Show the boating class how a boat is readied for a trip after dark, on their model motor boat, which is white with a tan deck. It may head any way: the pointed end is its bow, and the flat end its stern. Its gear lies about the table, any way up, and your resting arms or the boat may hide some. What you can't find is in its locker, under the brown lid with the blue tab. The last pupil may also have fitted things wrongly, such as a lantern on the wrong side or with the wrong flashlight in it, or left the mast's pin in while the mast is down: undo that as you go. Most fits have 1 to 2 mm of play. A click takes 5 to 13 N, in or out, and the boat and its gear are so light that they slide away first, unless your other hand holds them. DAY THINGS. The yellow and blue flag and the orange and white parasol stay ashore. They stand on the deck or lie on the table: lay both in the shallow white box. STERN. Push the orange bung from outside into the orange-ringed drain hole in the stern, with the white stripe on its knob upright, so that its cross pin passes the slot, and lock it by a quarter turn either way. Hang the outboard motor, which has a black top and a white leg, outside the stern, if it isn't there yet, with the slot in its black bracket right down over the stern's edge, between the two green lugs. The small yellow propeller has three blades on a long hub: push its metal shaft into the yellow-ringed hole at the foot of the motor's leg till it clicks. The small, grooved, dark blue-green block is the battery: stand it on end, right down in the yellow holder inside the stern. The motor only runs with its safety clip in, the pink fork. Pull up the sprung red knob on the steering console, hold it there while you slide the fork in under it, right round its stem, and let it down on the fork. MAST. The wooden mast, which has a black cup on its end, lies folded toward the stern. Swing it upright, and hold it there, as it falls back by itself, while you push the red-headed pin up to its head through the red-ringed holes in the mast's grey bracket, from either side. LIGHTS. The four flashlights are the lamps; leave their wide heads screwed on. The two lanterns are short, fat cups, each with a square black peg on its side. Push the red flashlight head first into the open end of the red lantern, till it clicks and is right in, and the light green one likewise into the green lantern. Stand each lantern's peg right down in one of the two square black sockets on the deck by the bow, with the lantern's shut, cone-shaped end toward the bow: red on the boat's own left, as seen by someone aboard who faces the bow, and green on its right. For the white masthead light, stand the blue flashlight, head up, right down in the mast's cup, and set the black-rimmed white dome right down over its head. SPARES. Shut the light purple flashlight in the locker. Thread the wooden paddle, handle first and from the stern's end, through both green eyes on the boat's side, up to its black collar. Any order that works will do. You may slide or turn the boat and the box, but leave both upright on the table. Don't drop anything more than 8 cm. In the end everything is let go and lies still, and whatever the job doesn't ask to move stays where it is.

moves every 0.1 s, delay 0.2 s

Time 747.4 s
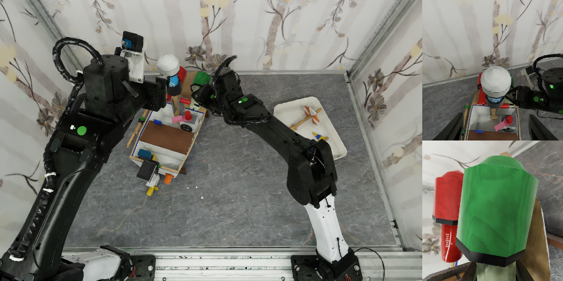C563 R488676385440561552569572495037 L472621351523540589597501474072

R501499499
R501499498
R501499498
R501499498
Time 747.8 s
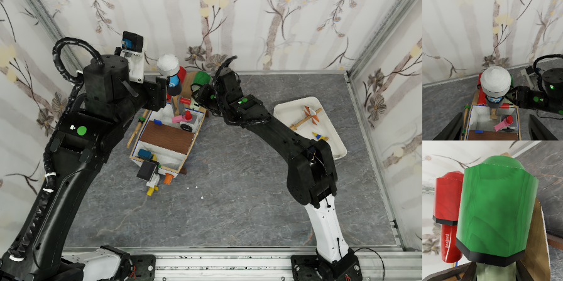C563 R488676385440561552569572496037 L472621351523540589597501474072

R501499498
R501499499
R501499499
R501499498
R501499499
R500497499495503501490
R499494500490506503490
R498492501487508504490
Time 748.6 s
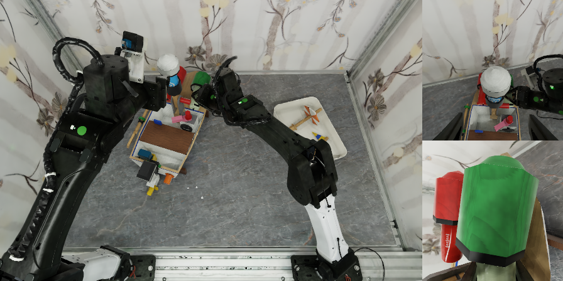C563 R488676385440561552569572496037 L472621351523540589597501474072

R496493504486509505490
R497496507491506504490
R500499509495504503490
R501500509498503502490
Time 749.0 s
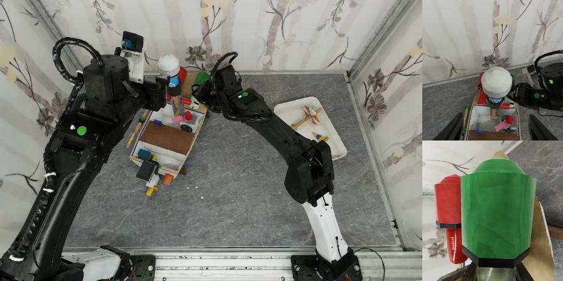C563 R489674385442565549567572482037 L472621351523540589597501474072

R500501510
R499501511
R499501511
R499502510
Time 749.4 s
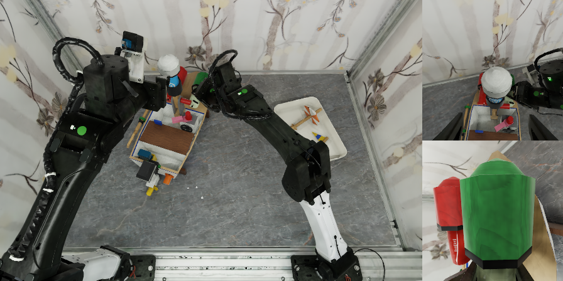C563 R489673385443567548566572479037 L472621351523540589597501474072

R500502510
R499501510
R500502510
R500501510
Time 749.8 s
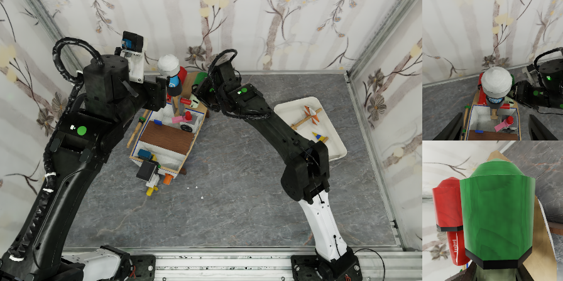C563 R489673386443567547566572478037 L472621351523540589597501474072

R500501508
R499500507
R499499505
R500499504
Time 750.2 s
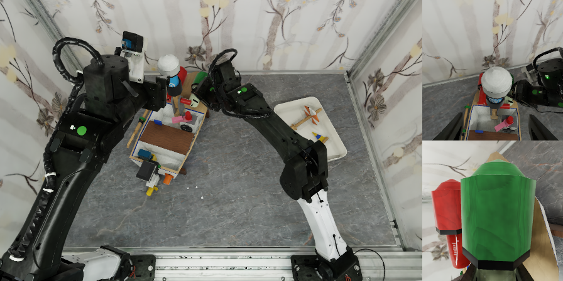C563 R488674387442567547565572477037 L472621351523540589597501474072

R500499503
R500499503
R500499503
R500499503
R500499502
R500499502
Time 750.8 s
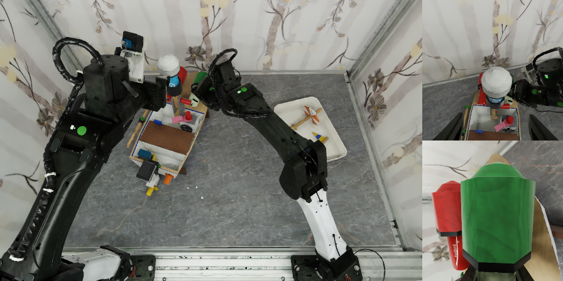C563 R488674387442566547565573478037 L472621351523540589597501474072

hold
hold
hold
hold
R501499502
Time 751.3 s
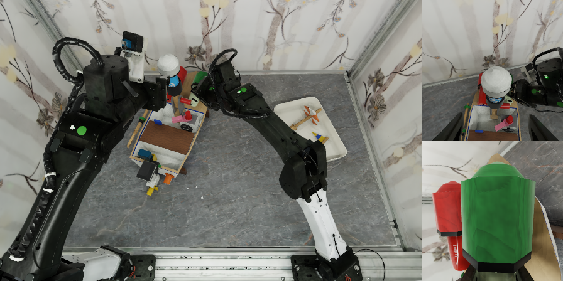C563 R488674387442566548565573478037 L472621351523540589597501474072

R501499503
R501499503501500500516
R502499502501500500516
R502499501501500500514
R501502496
R499505492497498498500
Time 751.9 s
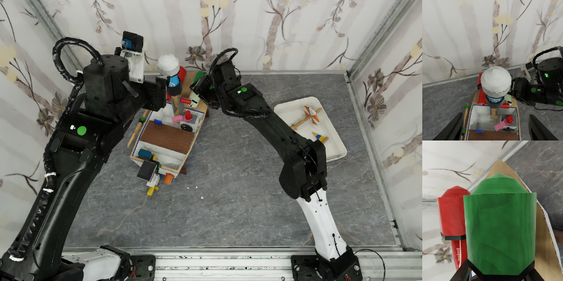C563 R489673390441563550563575479051 L472621351523540589597501474072

R499505491497498498500
R499505491497498498500
R499505492497498498500
R500504493497499498500
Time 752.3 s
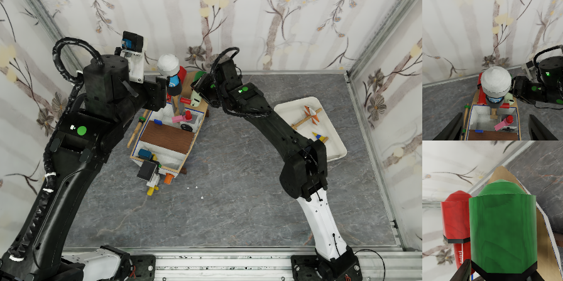C563 R489673390441563551563575480051 L472621351523540589597501474072

R500502494497499499500
R500500496
R500498498
R499497499
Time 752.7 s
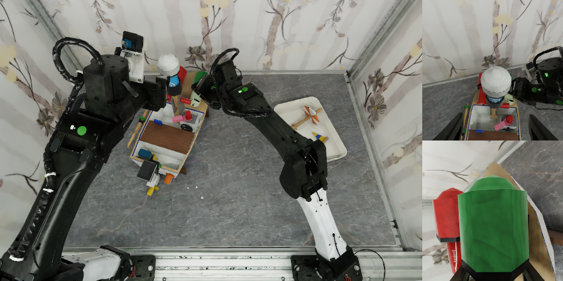C563 R490674389442565549564573478051 L472621351523540589597501474072

R499496500
R499495501
R499495501
R499495501
R499495501
R499496501
R499497501
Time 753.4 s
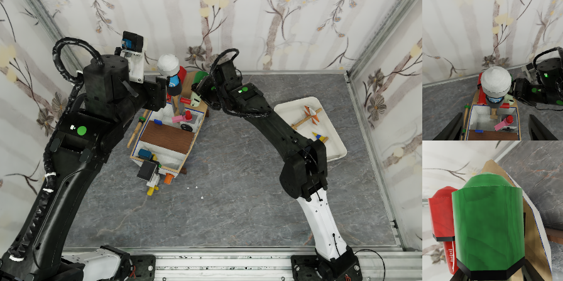C563 R490675389443566548565573477051 L472621351523540589597501474072

R500498501
R502496498
R505495496
R508492492
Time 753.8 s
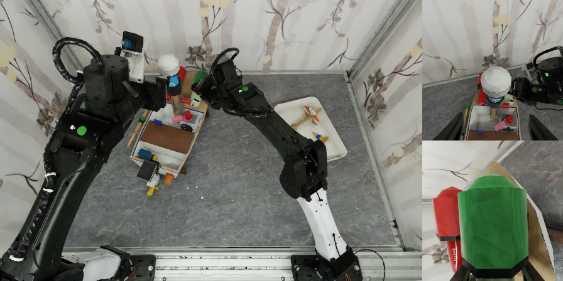C563 R490674389442566549565573478051 L472621351523540589597501474072

R511486489
R512476488
R514472487503500501500
R517470486503500501500
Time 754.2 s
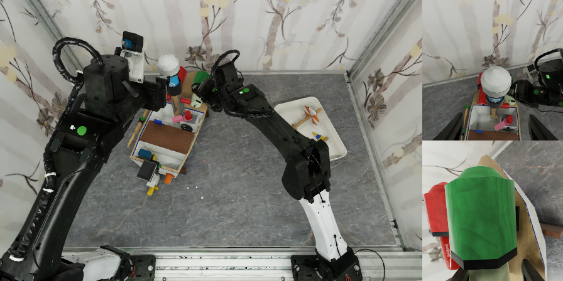C563 R491674386443568547565572476051 L472621351523540589597501474072

R521469484503500501500
R517476490503500501500
R512483495503500501500
R506492499
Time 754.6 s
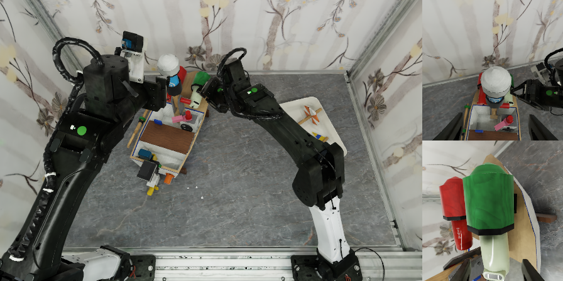C563 R495668381443567547565572477051 L472621351523540589597501474072

R504499499
R504499500
R503498500
R503496500
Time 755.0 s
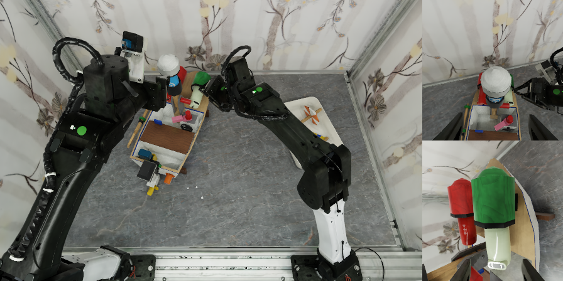C563 R496665381442566548565573477051 L472621351523540589597501474072

R503494501
R502492501
R501493501
R500498500
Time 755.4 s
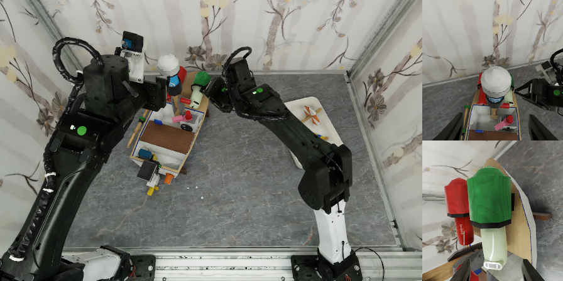C563 R497666380442566548565573478051 L472621351523540589597501474072

R499502500
R499503500
R499503500
R507495490499500500538 L492500490500499500517
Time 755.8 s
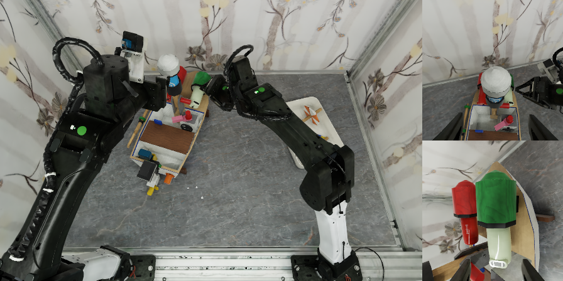C563 R498664381442565549564574479051 L472621351523540589597501474072

R514485481499500500538 L485501481500499500517
R519479475500500500520 L480501475500499500510
R521467474 L477499472
R521468474 L478500473
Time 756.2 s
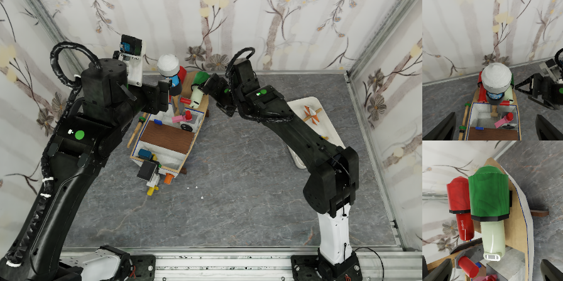C563 R500663377442566548565573478089 L470621348523540589597501474088

R520476476 L482506475498502501500
R514491482497500498500 L489509483497502502500
R513499484496500497500 L495510491496502502500
R511503484495500497500 L500510497496502501500
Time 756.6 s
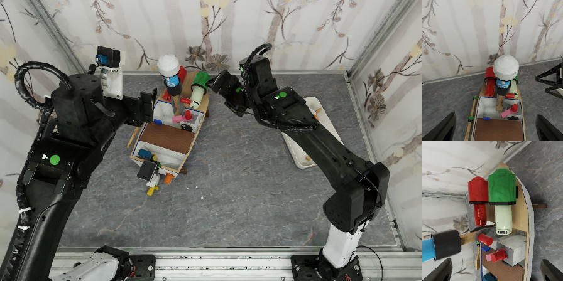C563 R506650370441562551563576481089 L463619340522537590597501476089

R512502483495500497500 L500510499496502501500
R512498485496500498500 L500509499497502501500
R510497488497500498500 L499508500497501501500
R509500489497500498500 L500507500
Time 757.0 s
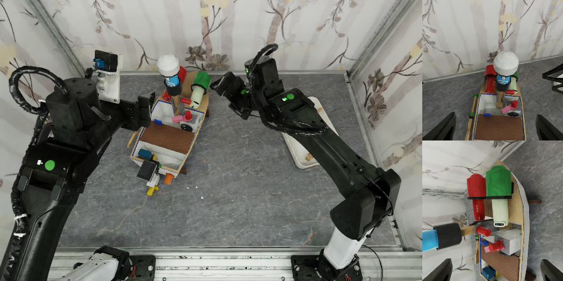C563 R508648366441563550564575480089 L462619339522538590597501475089

R507503490496500498500 L500506500
R507504490496500498500 L500504501
R508502490497500498500 L500503501
R507502491497500498500 L500502501
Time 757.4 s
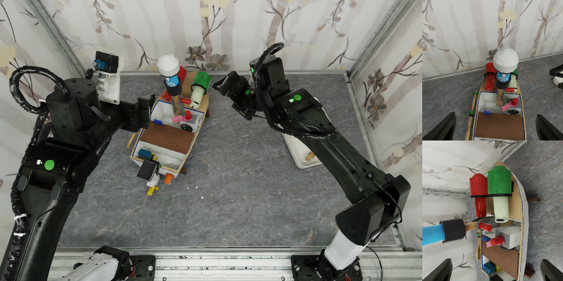C563 R510645364441563550564575480089 L462621338523540589597501474089

R506503493497500498500
R504505495497500498500
R503507496497500498500
R503506496497500499500
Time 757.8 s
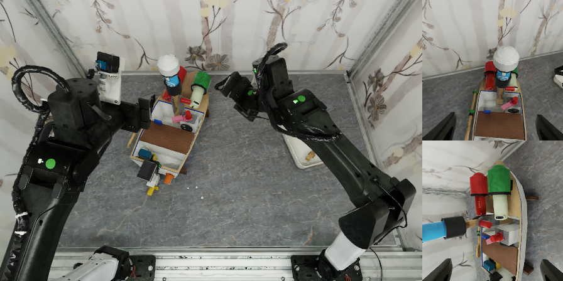C563 R512644362441564550564574480089 L462621338523541588597501474089

R502506497497500499500
R502505497
R502504498
R501502499
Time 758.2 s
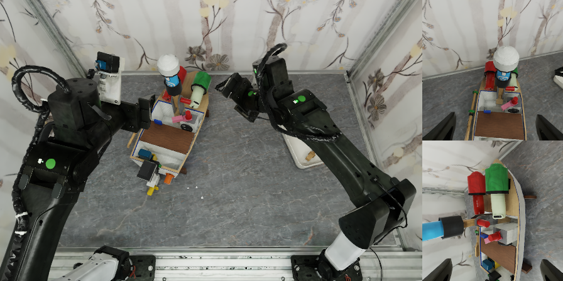C563 R512645362442565549564574479089 L462621338523541588597501474089

hold
hold
hold
hold
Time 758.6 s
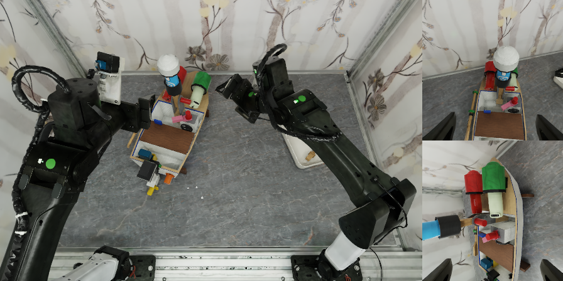C563 R512646361442566548565573478089 L462621338523541588597501474089

hold
hold
hold
hold
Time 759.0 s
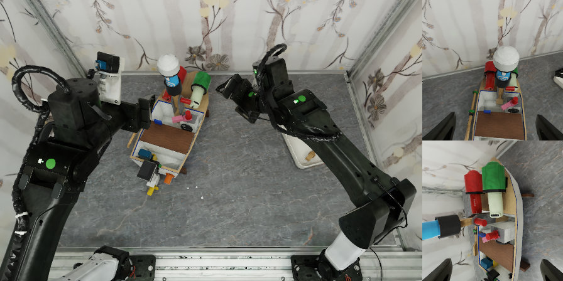C563 R512646361442566548565573478089 L462621338523541588597501474089

hold
hold
hold
hold
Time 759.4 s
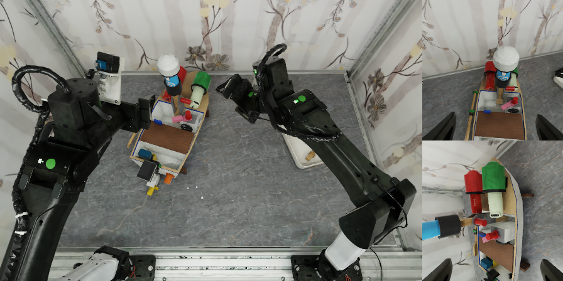C563 R512646361442566548565573478089 L462621338523541588597501474089

hold
hold
hold
hold
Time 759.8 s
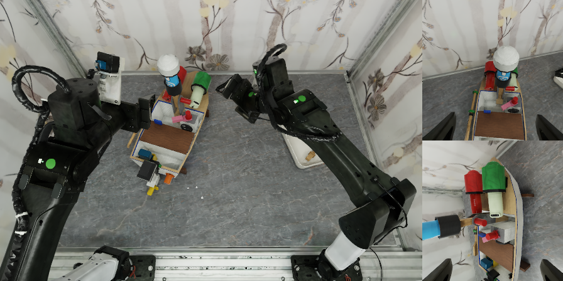C563 R512646361442566548565573478089 L462621338523541588597501474089

done
